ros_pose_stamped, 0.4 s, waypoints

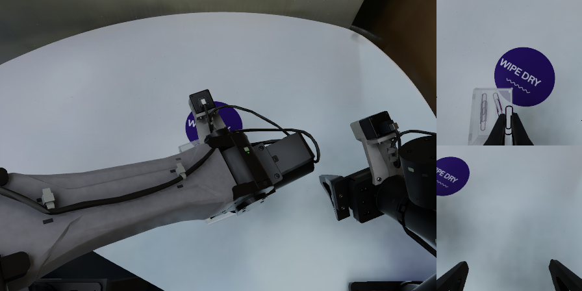R 207 -207 108, 59 23 -77, 35 -94 -1, 91. L 261 26 79, 61 22 -76, 36 -93 1, 9. Camera 60 13 599, 37 0 -93, 0 -100 0
right_pose: {position: {x: 0.2070, y: -0.2068, z: 0.1081}, orientation: {x: -0.927, y: -0.165, z: -0.331, w: 0.063}}
right_gripper: {position: 0.0909}
left_pose: {position: {x: 0.2607, y: 0.0263, z: 0.0793}, orientation: {x: -0.923, y: -0.173, z: -0.338, w: 0.056}}
left_gripper: {position: 0.0090}

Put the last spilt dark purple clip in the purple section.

right_pose: {position: {x: 0.2070, y: -0.2067, z: 0.1079}, orientation: {x: -0.927, y: -0.165, z: -0.331, w: 0.062}}
right_gripper: {position: 0.0919}
left_pose: {position: {x: 0.2582, y: 0.0324, z: 0.0572}, orientation: {x: -0.926, y: -0.164, z: -0.334, w: 0.067}}
left_gripper: {position: 0.0048}
